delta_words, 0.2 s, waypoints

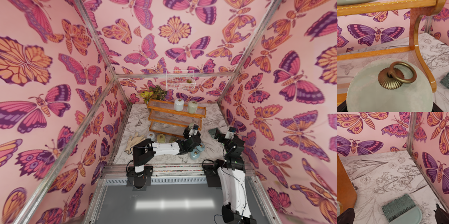R 419 666 344, 19 26 95, 98 0 -20, 94. L 187 682 375, 32 25 91, 93 11 -36, 75. Camera 893, -1 77 63, 100 1 0

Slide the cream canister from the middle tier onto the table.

R right 0 L left 19 up 21 near 32 tipaway 1 cw 1 tipright 6 close 17
